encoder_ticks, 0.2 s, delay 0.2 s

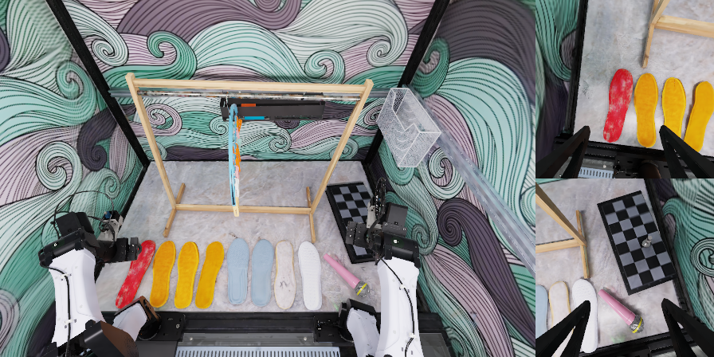R joints -19 51 51 -55 -4 -6, 231 -367 199, 58 -11 -81, -19 -98 0, 89. L joints 36 55 51 -64 11 26, 184 398 165, 40 6 -91, 13 -99 0, 90. Camera -126 -64 877, 65 1 -76, 1 -100 -1
1836,2624,2628,1426,2006,1979,89,2463,2676,2623,1318,2175,2343,90

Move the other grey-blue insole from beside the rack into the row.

1826,2612,2646,1440,1987,1969,89,2463,2676,2623,1318,2175,2343,90
